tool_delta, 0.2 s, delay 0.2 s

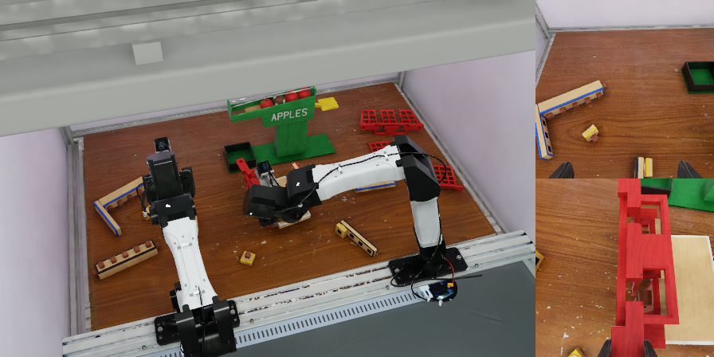R 11 1014 827, -28 71 65, 91 -2 42, 21. L -225 912 828, -20 51 84, 97 -2 24, 65. Camera 1164, 1 74 67, 100 -1 0

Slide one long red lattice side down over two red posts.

R499498498501500500479 L500500500500500500501
